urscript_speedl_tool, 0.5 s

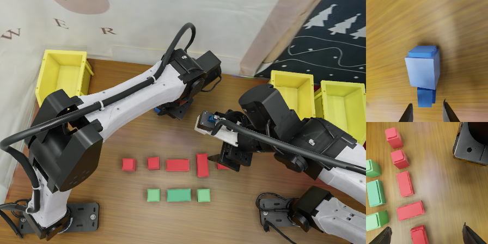R 85 596 120, -57 81 11, 26 5 96, 78. L -47 676 240, -27 95 14, 82 30 -48, 31. Camera 728, 1 96 27, 100 -1 0

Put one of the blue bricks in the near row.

speedl(in_tool([0.035, -0.081, -0.007, -0.12, 0.31, -0.02]), a=5) # right
rq_move(106) # right
speedl(in_tool([-0.006, -0.006, 0.046, -0.02, 0.02, 0.01]), a=5) # left
rq_move(170) # left
